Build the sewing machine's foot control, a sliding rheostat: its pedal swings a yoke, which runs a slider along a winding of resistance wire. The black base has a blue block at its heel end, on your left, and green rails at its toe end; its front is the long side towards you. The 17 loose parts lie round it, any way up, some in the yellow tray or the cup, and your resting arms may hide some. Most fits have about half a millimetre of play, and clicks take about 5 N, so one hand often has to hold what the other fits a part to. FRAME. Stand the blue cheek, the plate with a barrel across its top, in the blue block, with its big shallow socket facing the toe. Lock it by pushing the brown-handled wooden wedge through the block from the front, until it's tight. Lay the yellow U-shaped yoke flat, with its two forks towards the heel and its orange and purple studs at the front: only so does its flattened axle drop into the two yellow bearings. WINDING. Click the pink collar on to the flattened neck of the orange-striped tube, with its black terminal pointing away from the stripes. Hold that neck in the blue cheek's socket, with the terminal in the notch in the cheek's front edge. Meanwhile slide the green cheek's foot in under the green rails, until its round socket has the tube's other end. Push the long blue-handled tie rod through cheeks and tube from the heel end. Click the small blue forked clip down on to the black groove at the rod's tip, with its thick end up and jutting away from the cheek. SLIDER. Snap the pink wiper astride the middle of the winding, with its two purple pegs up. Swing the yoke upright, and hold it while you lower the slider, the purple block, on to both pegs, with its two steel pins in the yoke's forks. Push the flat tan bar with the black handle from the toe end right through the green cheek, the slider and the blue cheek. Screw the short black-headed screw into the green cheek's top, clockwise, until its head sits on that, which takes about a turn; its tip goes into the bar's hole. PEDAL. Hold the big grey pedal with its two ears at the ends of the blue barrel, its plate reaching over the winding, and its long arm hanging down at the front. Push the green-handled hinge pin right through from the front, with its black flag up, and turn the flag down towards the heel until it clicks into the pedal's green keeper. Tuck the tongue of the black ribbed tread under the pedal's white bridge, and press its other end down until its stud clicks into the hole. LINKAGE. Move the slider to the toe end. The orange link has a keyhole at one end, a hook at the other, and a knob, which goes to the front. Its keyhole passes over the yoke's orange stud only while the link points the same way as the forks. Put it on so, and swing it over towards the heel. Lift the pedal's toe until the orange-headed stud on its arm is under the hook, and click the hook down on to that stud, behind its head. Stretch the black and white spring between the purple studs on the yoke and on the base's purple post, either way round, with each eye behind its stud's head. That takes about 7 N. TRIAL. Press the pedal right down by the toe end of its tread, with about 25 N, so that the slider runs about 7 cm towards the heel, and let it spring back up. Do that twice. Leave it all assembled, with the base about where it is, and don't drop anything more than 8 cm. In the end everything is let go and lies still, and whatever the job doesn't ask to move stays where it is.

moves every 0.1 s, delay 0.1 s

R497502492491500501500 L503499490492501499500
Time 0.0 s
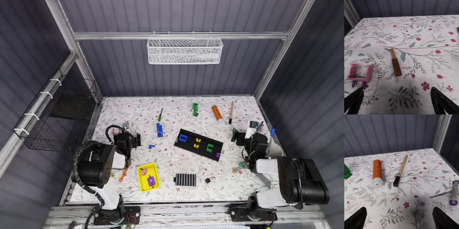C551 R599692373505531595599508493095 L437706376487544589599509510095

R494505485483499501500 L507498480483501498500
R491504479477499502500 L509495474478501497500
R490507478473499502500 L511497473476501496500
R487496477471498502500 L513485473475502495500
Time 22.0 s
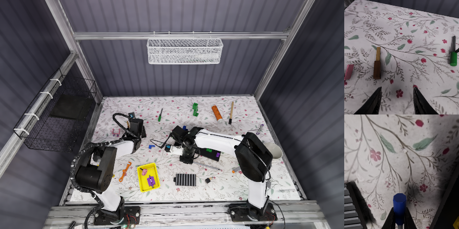C551 R519712337493600502525500597015 L447702382482560578597497525046

R510513496499500494490 L477514502502493503500
R511514495499500493490 L480512502502494503500
R511514494498500493490 L483510502502495503500
R511514495498500493490 L485509503502495503500
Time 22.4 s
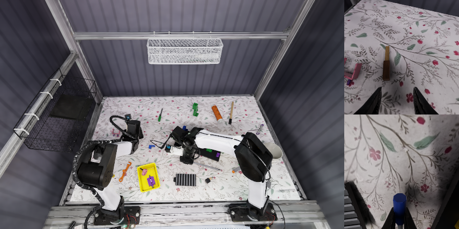C551 R519712337493600502525500597015 L442705382477560577595498530046

R511514495498500493490 L486509502501495503500
R511513495498500493490 L486509502501495503500
R511513495499500493490 L486510501501496503500
R511512495499500494490 L487510501501496503500
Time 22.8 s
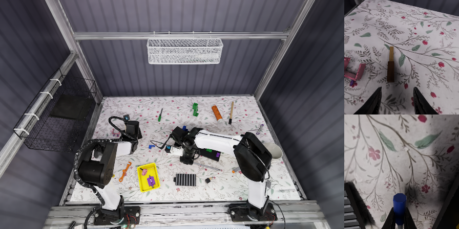C551 R519713337494600502525500597015 L439706383475559577595498532046

R510512495499500494490 L489509500500496503500
R510511495499500494490 L492506501501497503500
R510510496499500494490 L493505501501497503500
R509509496499500494490 L493505501501498502500
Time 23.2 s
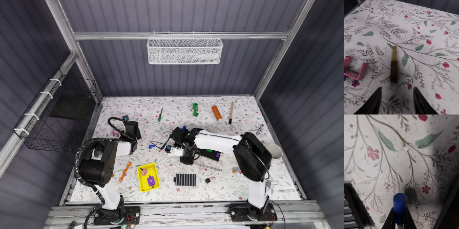C551 R519714337494600502525500597015 L438707382474559576594498534046

R507507496499500495490 L493506501500498502500
R505503497499500497490 L493506501500498502500
R503501498 L495505500500498502500
R502500499 L497502500
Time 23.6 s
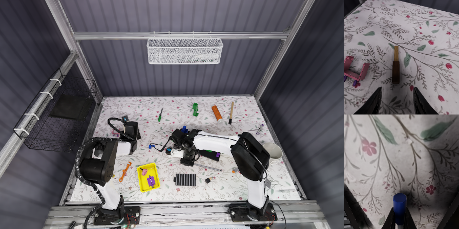C551 R521716336498600501525499597015 L437708383473559576594498535046

L498500500
hold
hold
hold
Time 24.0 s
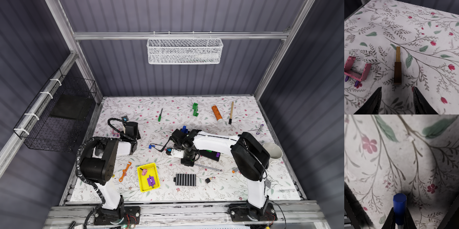C551 R521716336499600501525500597015 L436708383471558576593499536046

hold
R500500501500500500522 L498506508
R500500501500500500522 L497510514500501500500
R500500501500500500519 L496511519
L498502522503502499500
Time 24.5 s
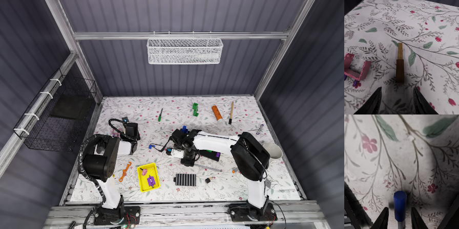C551 R521716336499600501525500597035 L435713383470560574593502536046

L502492521505503498500
L503491519505503498500
L503494517504502498500
L502498516503502498500
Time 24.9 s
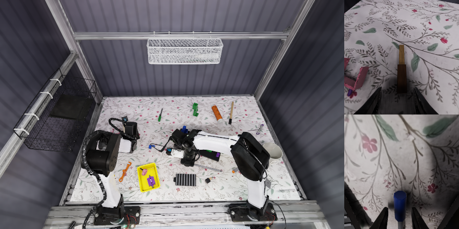C551 R521716336499600501525500597036 L433715386470560574593502537046

L502499515502502498500
L501498515502502498500
L501497515502502498500
L502497513502502498500
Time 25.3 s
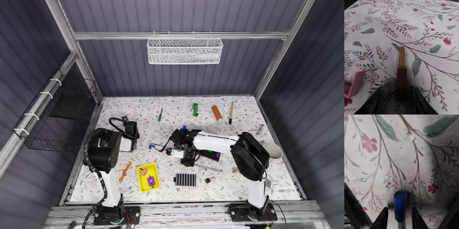C551 R521716336499600500525500597036 L432716388469560574593502537046

L504497510502502498500
L505497508501502498500
L505497507
L505497507
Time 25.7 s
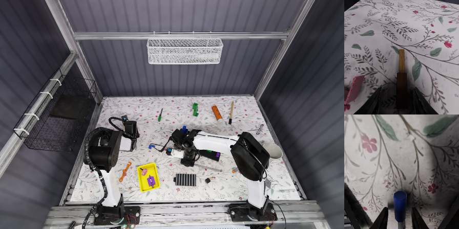C551 R521716336499600500525500597036 L432716390469559575593502537046

L505497506
L504497505
L503499502
hold
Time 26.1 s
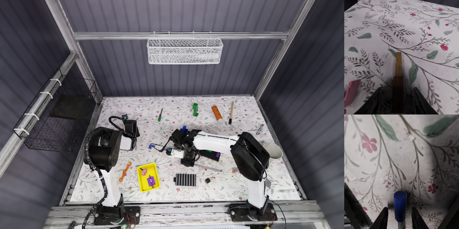C551 R521716336499600500525500597036 L433715391471558576593500536046

hold
hold
hold
hold
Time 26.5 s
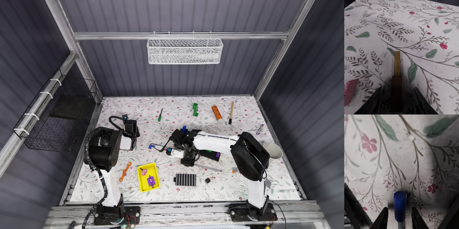C551 R521716336499600500525500597036 L433716391472559575594500535046

hold
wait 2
R503486496499501499500 L500499501501500500460
R506472492497501498500 L500499501501500500460
R504461498496505502500 L503483498499501500475
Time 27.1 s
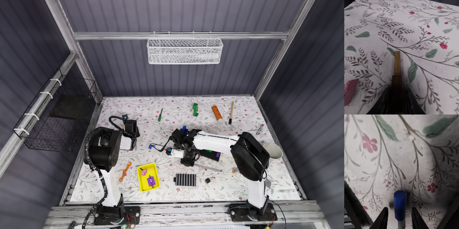C551 R522715336500600500525500597036 L433716391472559575594500535020

R502453505495509507500 L505468494498502501487
R500456510495512511500 L517465486500505501487
R500462514494515513500 L527466481503509500487
R499469512493514513500 L536479476503511501490
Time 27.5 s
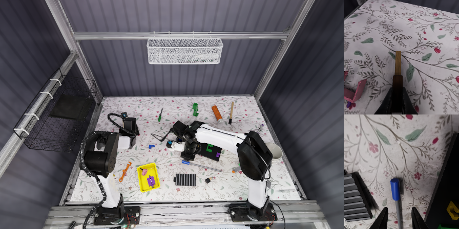C551 R521705340495600497532504595036 L435707390473558577594499534013

R497472510493514513500 L537497467500512501490
R495472511494513513500 L535502465499512502490
R494473512494513513500 L534499466501512502490
R494479507495509511500 L524494477503509501490
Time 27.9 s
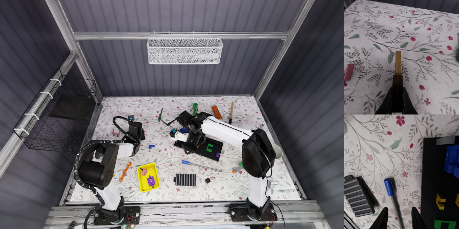C551 R522698346484599494545513589036 L447706381483559579598500522013

R494481508495509511500 L525492479504508501490
R495483509494510512500 L527493477504508501490
R494481514494512513500 L532494471503510501490
R495485512495510511500 L523494477503507500490
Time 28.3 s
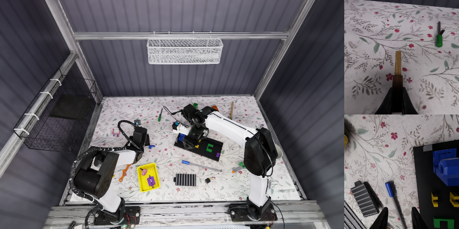C551 R521693350474596493552520583036 L457705373491558581599500510013

R493487512495509511464 L520494478504506500490
R493490512494509512464 L522496475503506501490
R492489516494511513485 L527497469503508501490
R493490513495509511500 L521495477503506500490
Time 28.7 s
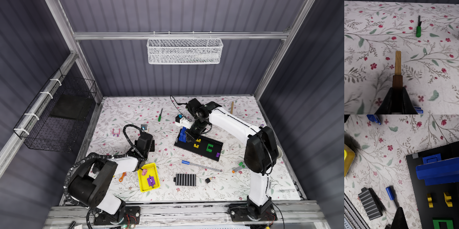C551 R521690355465593493558528576000 L467704366500557582600500499013

R493490515496509512500 L518496477503505500490
R491490517496509514500 L520498475503505500490
R490490521496510515500 L525499469502507500490
R491491518497508513500 L519498476502505500490
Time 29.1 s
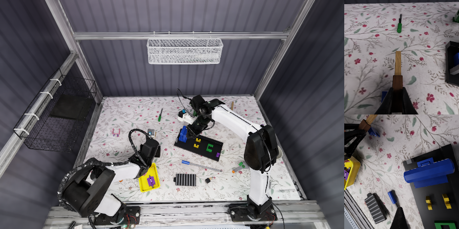C551 R521688360457590493563536569000 L476703359509555583599500489013

R490491519498508513500 L517497478503504499490
R490490519497509514500 L518499476502505500490
R490490524497510516500 L525500470502507500490
R491491521498508514500 L519498477502505499490
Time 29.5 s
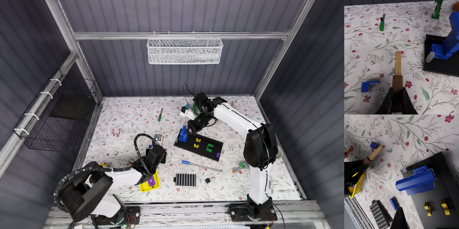C551 R521687365448585495566544561000 L486702351519553583598500478013

R492495520499507513500 L518498480503505499490
R491497518499507512500 L521499481503506499490
R492500520499507512500 L528498479504508498490
R493502516499506511500 L525498483503507497490
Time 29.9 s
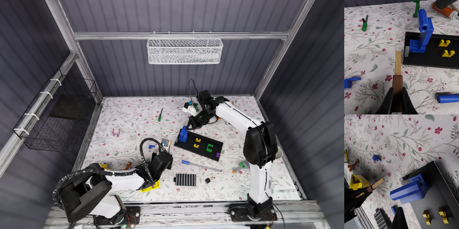C551 R521687371441580498567551554000 L496701344528551581595499468013

R496508510499503507500 L522505502503504497490
R497514503500501505500 L521509518504502497490
R497518499500499503500 L526511526504503496490
R498516498 L523501523505504495490
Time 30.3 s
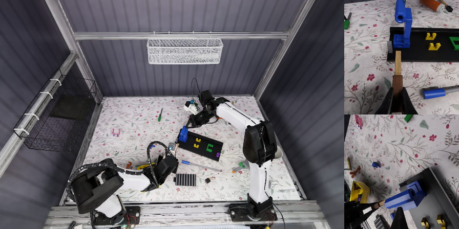C551 R521689374437578500567554551000 L503706343532552579593500462013

R497510499500499502500 L517499518505503495490
R497507499 L510502513504502496490
R497508498500499501500 L505509510502501499490
R498509496 L502510508
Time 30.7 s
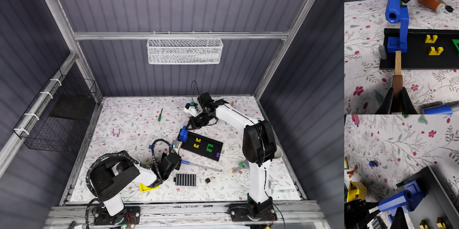C551 R521692374438578500567554550000 L507710348534551579592499461013

R498508497 L503505507502500499490
R499508497499499500500 L503503507502500499490
R499507498 L503501506
R499509498 L502499505
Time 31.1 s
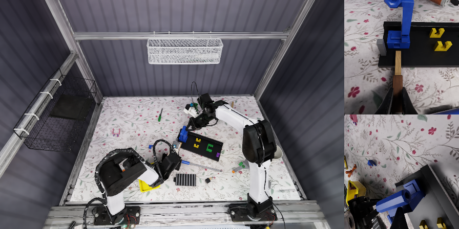C551 R521694374438578499568554550000 L507714350533552578592500461013

R500510498499500499500 L501498504
R500513497498500499500 L501497503
R500513497 L501497503
R500513497 L501497502
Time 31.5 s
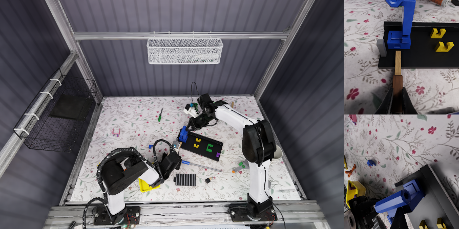C551 R521694374438578499568554550000 L507714350533552579592500461013

R500513497 L501497502
R500513497 L501498502
R501513497
R502513496498500497500
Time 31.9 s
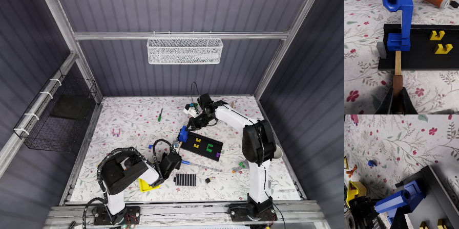C551 R521694374437578499567555550000 L508713351534551579592500461014

R502513496498500497500
R502513497498500497500
R502513496498500497500
R502513497498500497500
R502513497498500497500
R502513497498500497500
R502513497498500497500
R502513497498500497500
R502513497498500497500 L499501502
R502513497498500497500 L499501505501499501490
R502513496498500497500 L500500504
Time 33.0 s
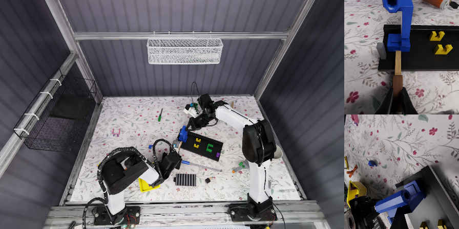C551 R521694374437577499567555550000 L507713351534550579592500461014

R502513497498500497500 L501499503
R502513497498500497500 L501498502
R502513497498500497500 L500498501
R502513496498500497500 L501498503
R502513497498500497500 L502498504
R502513497498500497500 L503499506
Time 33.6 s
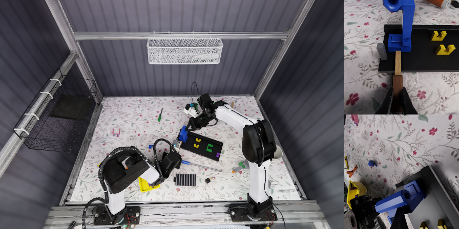C551 R521694374437577499567555550000 L508714352534550580592500461014

R502513496498500497500 L502499507
R502513496498500497500 L502497508501499499490
R502513496498500497500 L503494511502499498490
R502513496498500497500 L503493511502499498490
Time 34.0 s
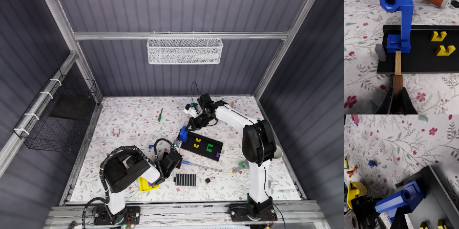C551 R521694374437577499567555550000 L508714352533551580592501461014

R502513496498500497500 L503494511502499498490
R501512496498500497500 L503495509
R501512496498499497500 L503496508501499498490
R501512496498499497500 L503495508
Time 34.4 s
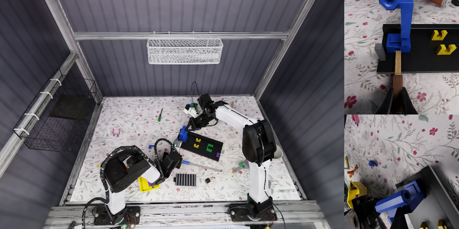C551 R521694374436577499567556550000 L508715352533551579592501460014

R501512496498500497500 L503495508
R501512496498499497500 L503495508
R501512496498499497500 L503494508
R501512496498499497500 L503494508
R501512496498499497500 L503495508
R501512496498499497500 L503494508
R501512496498499497500 L503494508
R501512496498499497500 L503495508
R501512496498499497500 L503494508
R501512496498499497500 L503495508
R501512496498499497500 L503495508
R501512496498499497500 L503494508
R501512496498499497500 L502496506
R501512496498499497500 L502498504
R501512496498499497500 L501500501500499498490
R501512496498499497500 L500503498
R501512496498499497500 L500503498
R501512496498500497500 L500502499
R501512496498499497500 L498501500500499499490
R501512496498499497500 L496500500499498500490
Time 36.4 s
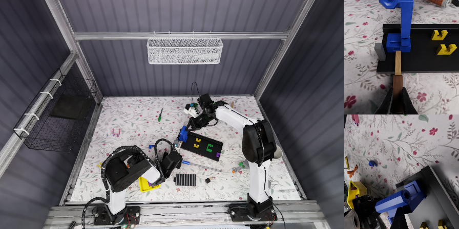C551 R521694374436577499567556550000 L508715352533550580592501461014

R501512496498499497500 L495498501
R501512496498499497500 L495497502500498499490
R501512496498499497500 L495497502
R501512496498499497500 L495497501
R501512496498500497500 L495497501
R501512496498499497500 L495497502
R501512496498499497500 L496496503
R501512496498499497500 L497496505
R501512496498499497500 L499496506
R501512496498499497500 L500495508
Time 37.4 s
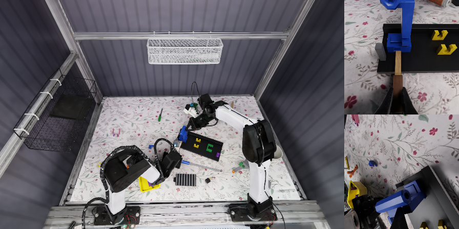C551 R521694374436577499567556550000 L508715352534551579592501460014

R501512496498500497500 L502494510502498498490
R501512496498499497500 L503492511502498497490
R501512496498499497500 L503492511502498497490
R501512496498499497500 L503492511502498497490
R501512496498499497500 L503493510502498498490
R501512496498499497500 L503495509
R501512496498499497500 L503495509
R501512496498499497500 L503495509
R501512496498499497500 L503495509
R501512496498499497500 L503495509
R501512496498499497500 L503495509
R501512496498499497500 L503495509
R501512496498499497500 L503495509
R501512496498499497500 L503495509
R501512496498499497500 L503495509
R501512496498499497500 L503495509
R501512496498499497500 L503495509
R501512496498500497500 L503495509
R501512496498499497500 L503495509
R501512496498499497500 L502497506501498499490
R501512496498499497500 L501498503
R501512496498499497500 L501501501
R501512496498499497500 L500503498500498500490
R501512496498499497500 L500503498
R501512496498499497500 L500503498
R501512496498499497500 L498502499
R501512496498499497500 L496501500
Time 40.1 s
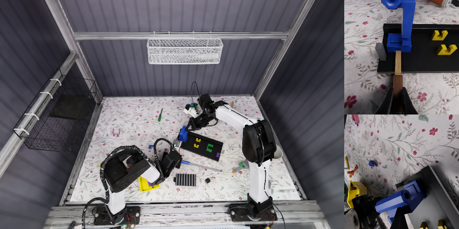C551 R521694374436577499567556550000 L508715352534551579592500461014

R501512496498499497500 L495499501
R501512496498499497500 L497498500500498501490
R501512496498499497500 L498498500
R501512496498499497500 L498498499
R501512496498499497500 L498498499
R501512496498500497500 L498498499
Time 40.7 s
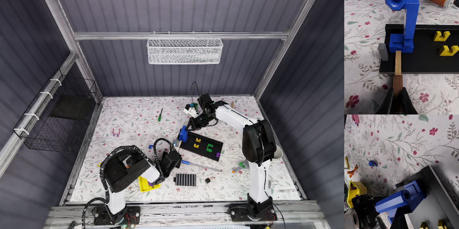C551 R521694374436577499567556550000 L507714353533551580592500462014

R501512496498499497500 L499498501
R501512496498499497500 L501497503501500500490
R501512496498499497500 L503496505
R501512496498499497500 L505496506
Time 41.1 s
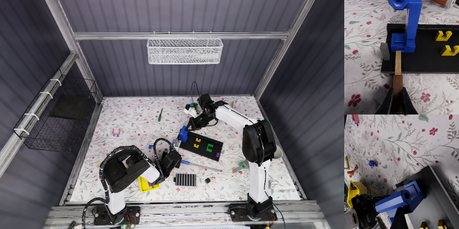C551 R521694374436577499567556550000 L507715353531551580593501463014

R501512496498499497500 L507494507502501498490
R501512496498499497500 L508492509502501497490
R501512496498500497500 L508492509502501497490
R501512496498499497500 L508492509502501497490
R501512496498499497500 L508493508
R501512496498499497500 L508495507501501498490
R501512496498499497500 L508495507
R501512496498499497500 L508495506
R501512496498499497500 L508495506
R501512496498499497500 L508495507
R501512496498499497500 L508495507
R501512496498499497500 L508495507
R501512496498499497500 L508495507
R501512496498499497500 L508495506
R501512496498499497500 L508495507
R501512496498499497500 L508495507
R501512496498499497500 L508495507
R501512496498500497500 L508495506
R501512496498499497500 L508495507
R501512496498499497500 L506496505
R501512496498499497500 L504498503
R501512496498500497500 L501501501501502499490
R501512496498499497500 L498503498500502500490
R501512496498499497500 L498503498
R501512496498500497500 L498503498
R501512496498500497500 L500503498
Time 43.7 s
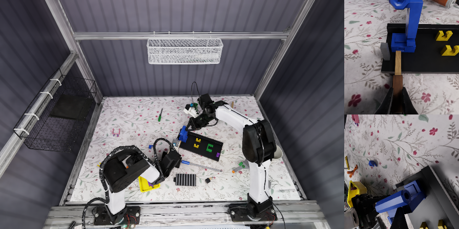C551 R521694374436577499567556550000 L507715353532551580593501463014

R501512496498499497500 L501502497
R501512496498499497500 L503501496
R501512496498499497500 L504500496
R501512496498499497500 L506498496500502500490
R501512496498499497500 L507497496501503499490
R501512496498499497500 L506497496
R501512496498499497500 L506497496
R501512496498499497500 L506497496
R501512496498499497500 L506497496
R501512496498499497500 L505497499
R501512496498500497500 L505496502501501499490
R501512496498499497500 L505496504
R501512496498499497500 L506495506
R501512496498500497500 L507494508502500499490
R501512496498499497500 L508492509503500498490
R501512496498499497500 L508492509503500498490
R501512496498499497500 L508492509503500498490
R501512496498499497500 L508493508502501498490
R501512496498499497500 L508495506501501499490
R501512496498499497500 L508495506
R501512496498499497500 L508495506
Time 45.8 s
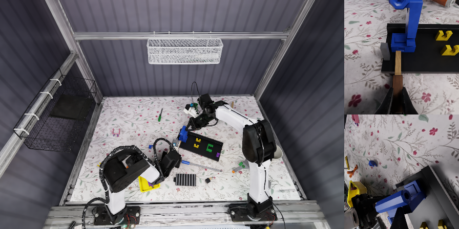C551 R521694374436577499567556550000 L507715353532551580593501462014

R501512496498499497500 L508495506
R501512496498499497500 L508495506
R501512496498499497500 L508495506
R501512496498500497500 L508495506
R501512496498499497500 L508495506
R501512496498499497500 L508495506
R501512496498499497500 L508495506
R501512496498499497500 L508495506
R501512496498499497500 L508495506
R501512496498499497500 L508495506
R501512496498499497500 L508495506
R501512496498499497500 L505497504
R501512496498499497500 L503498502500500499490
R501512496498499497500 L501499500
R501512496498499497500 L500500500500500500490
R501512496498499497500 L501498497
R501512496498499497500 L502497495501501499490
R501512496498499497500 L503496493
R501512496498499497500 L501496494
R501512496498499497500 L501496495
R501512496498499497500 L499497495
R501512496498499497500 L498499495
R501512496498499497500 L497500495
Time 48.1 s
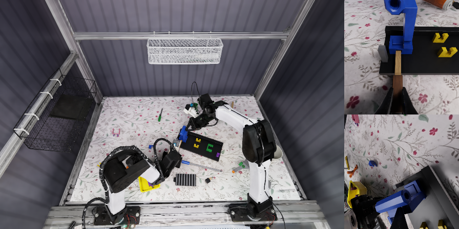C551 R521694374436577499567556550000 L508714353533550580592500462014

R501512496498499497500 L497501495
R501512496498499497500 L496502495
R501512496498499497500 L496502496
R501512496498499497500 L496503497
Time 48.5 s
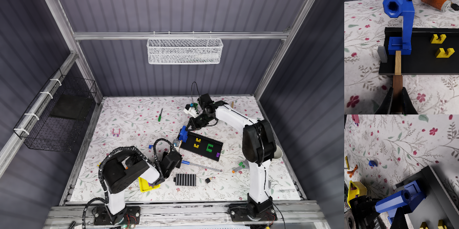C551 R521694374436577499567556550000 L508713352533549580592500462014

R501512496498499497500 L497505498
R501512496498499497500 L497506498
R501512496498499497500 L498505498
R501512496498500497500 L498505498
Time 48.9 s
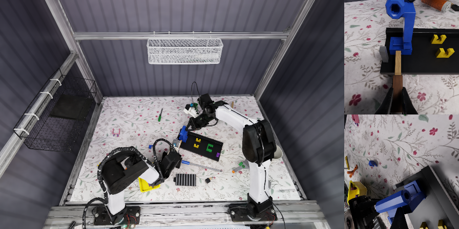C551 R521694374436577499567556550000 L507713352533549581593500462014

R501512496498499497500 L499504499
R501512496498499497500 L499503499
R501512496498499497500
R501512496498499497500
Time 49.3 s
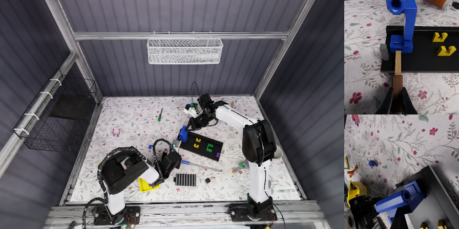C551 R521694374436577499567556550000 L507713352532550580593501462014

R501512496498499497500 L501502499
R501512496498499497500 L502502499
R501512496498499497500 L502502499
R501512496498499497500 L501502500
R501512496498499497500 L500502501
R501512496498499497500 L500502501
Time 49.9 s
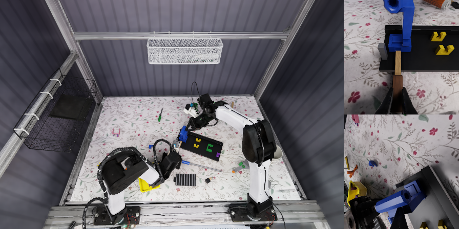C551 R521694374436577499567556550000 L507713351533550580592501462014

R501512496498499497500
R501512496498499497500
R501512496498499497500
R501512496498499497500
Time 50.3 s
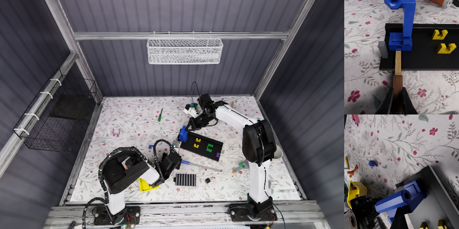C551 R521694374436577499567556550000 L507714351532551580593501462014

R501512496498499497500 L501498501
R501512496498499497500 L501498501
R501512496498499497500 L501498501
R501512496498499497500 L501498501
R501512496498500497500 L501498501
R501512496498499497500 L501498503
R501512496498499497500 L502497505
R501512496498499497500 L501498505
R501512496498499497500 L501499503
R501512496498499497500
R502512496498499497500
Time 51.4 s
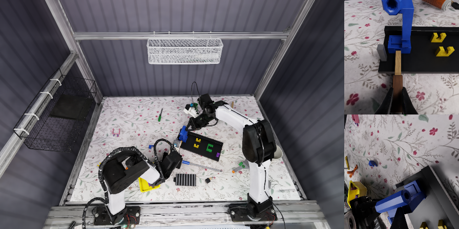C551 R521694374436577499567556550000 L508713352533550580593501462014

R501512496498499497500 L501501502
R501512496498499497500 L502501504
R501512496498499497500 L502501506
R502512496498500497500 L503500506
R501512496498499497500 L504498507
R501512496498499497500 L505496507501501499490
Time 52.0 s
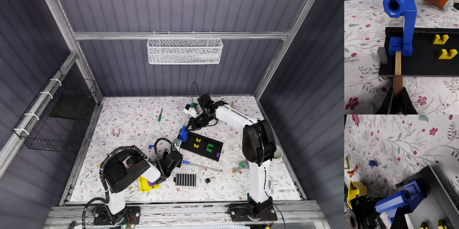C551 R521694374436577499567556550000 L508713354532550581593501463014

R501512496498499497500 L504497505
R501512496498499497500 L503497503
R501512496498499497500 L502498501501502499490
R501512496498500497500 L502499500500502500490
